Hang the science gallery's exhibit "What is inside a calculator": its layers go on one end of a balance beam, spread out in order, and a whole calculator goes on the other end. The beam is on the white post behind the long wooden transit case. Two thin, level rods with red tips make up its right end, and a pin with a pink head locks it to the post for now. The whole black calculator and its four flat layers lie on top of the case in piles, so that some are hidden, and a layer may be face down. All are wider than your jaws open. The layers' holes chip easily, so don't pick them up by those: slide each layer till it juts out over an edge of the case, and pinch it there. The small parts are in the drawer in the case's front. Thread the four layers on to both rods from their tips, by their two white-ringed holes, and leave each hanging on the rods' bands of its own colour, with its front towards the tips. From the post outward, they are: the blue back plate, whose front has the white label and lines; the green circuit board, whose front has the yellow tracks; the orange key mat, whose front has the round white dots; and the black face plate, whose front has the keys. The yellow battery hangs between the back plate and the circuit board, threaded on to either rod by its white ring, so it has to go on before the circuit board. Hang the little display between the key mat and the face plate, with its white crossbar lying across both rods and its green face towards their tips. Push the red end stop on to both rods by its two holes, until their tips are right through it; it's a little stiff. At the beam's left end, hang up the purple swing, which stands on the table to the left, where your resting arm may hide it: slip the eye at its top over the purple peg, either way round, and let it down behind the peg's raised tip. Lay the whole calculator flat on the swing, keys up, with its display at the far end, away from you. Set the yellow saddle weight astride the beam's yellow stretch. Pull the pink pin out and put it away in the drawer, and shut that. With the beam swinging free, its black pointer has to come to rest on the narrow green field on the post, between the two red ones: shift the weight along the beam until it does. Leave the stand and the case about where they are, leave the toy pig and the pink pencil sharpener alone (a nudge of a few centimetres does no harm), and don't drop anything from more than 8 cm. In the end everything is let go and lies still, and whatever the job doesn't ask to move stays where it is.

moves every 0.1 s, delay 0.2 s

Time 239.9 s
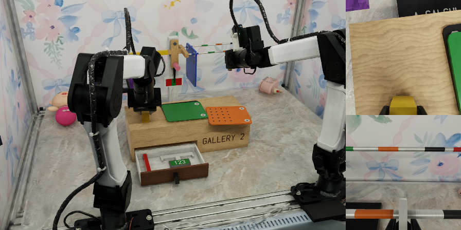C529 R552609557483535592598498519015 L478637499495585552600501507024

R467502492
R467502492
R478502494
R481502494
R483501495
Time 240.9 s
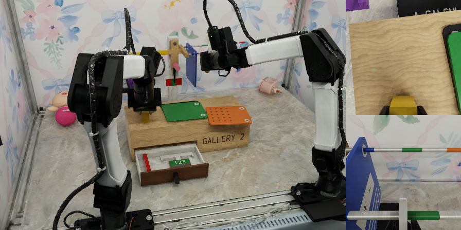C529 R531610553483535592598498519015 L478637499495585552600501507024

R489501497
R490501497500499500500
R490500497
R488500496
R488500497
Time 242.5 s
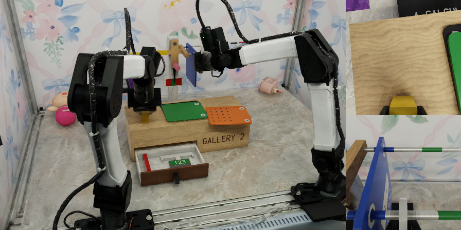C529 R525610551483535592598499519015 L478637499495585552600501507024

R500500500500500500508 L500500500500500500525
L500500500500500500522
hold
hold
hold
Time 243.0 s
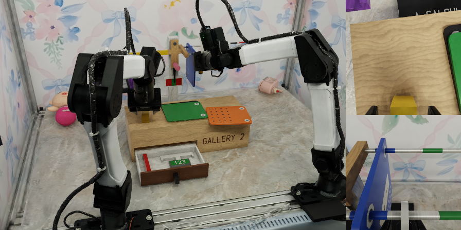C529 R525609551482535592598499519023 L478637499495585552600501507047

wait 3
R503499492 L500493493499500501500
R506497485 L500486485
R509496476499501499500 L501476480502500501500
R512492470 L501468479506499501500
R516485461498503501500 L504472489515499501500
R519484454497504502500 L504480498522499501500
R516492456492507505500 L502495498525498502500
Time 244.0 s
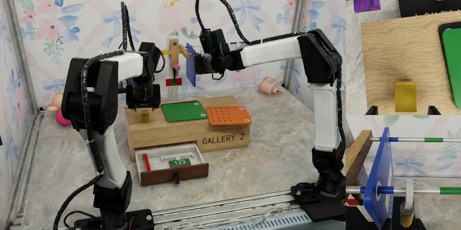C529 R526610545483536592598498519023 L477630495495582556600502507047

R512501462488509507500 L501501498527498502500
R508511473484511509500 L502499499530498502505
R505512479482513510500 L502494500532498501505
R501512482481514512494 L504499496529499501505
R498519482480514512494 L504506492526500501500
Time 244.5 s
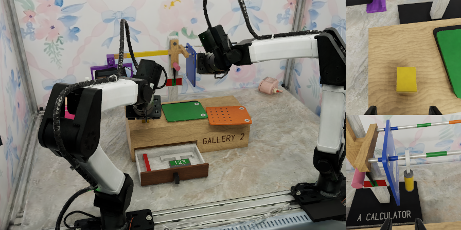C529 R527606531485544589599509513023 L478633489492564576600503508050

R498525481478514511495 L504501496518500501500
R497526480477513511500 L502493502513500500500
R496523480477513512500 L502484509509499499500
R495522479477513512500 L503488507506500499500
R495522478477513512495 L502494504503500500500
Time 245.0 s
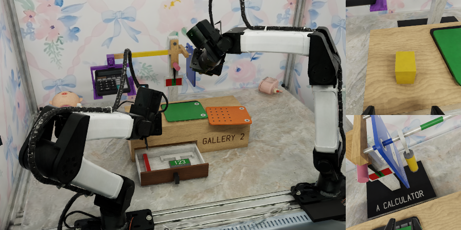C529 R523608528489559580596529492016 L478638485492546588600503508053

R495523478477512512495 L502496503
R495523478476512511500 L502498502
R495522478476512512500 L502499501
R494520479476512512500 L502499500
R495521478476512512500
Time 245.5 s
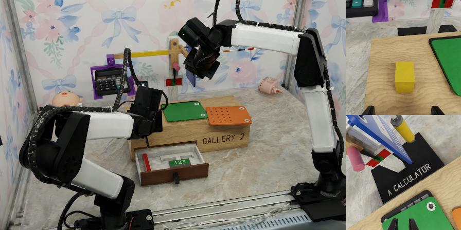C529 R519611523486574566585543470011 L478636486492543590600502508053

R494520479477512512500
R493520479477512512500
R492519479477512512495
R491518480477512512495
R494517483479511510494
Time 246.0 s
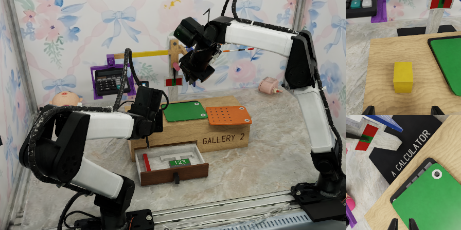C529 R514616518479584549570548448009 L479636486492543590600502508053

R497517486480510508500
R502514491485507504500
R504511493490504501500
R505508495494501499500
R506507495495500498500
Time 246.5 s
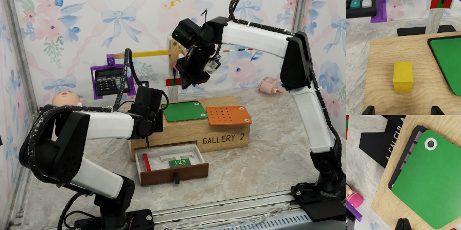C529 R510619514472589536556546431000 L479636486492543590600502508053

R506507496496500497500
R507507496496500497500
R506506497497500497500
R505505499498500498500
R503504499
